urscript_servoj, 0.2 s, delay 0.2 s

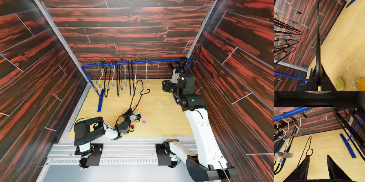R joints 3 66 82 -42 -5 15, 352 -267 376, 88 14 -45, 2 -96 -27, 45. L joints -68 112 34 76 -58 58, 278 -7 131, 98 -17 -2, -10 -50 -86, 4. Camera -47 -63 796, 62 0 -79, -1 -100 0
servoj([0.0567, 1.1581, 1.4309, -0.7296, -0.0853, 0.2625]) # right
rq_move(127) # right
servoj([-1.1949, 1.9490, 0.5994, 1.3280, -1.0195, 1.0166]) # left
rq_move(245) # left

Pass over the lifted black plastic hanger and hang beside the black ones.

servoj([0.3700, 1.0531, 0.8998, -0.1167, 0.1672, 0.6641]) # right
rq_move(126) # right
rq_move(255) # left
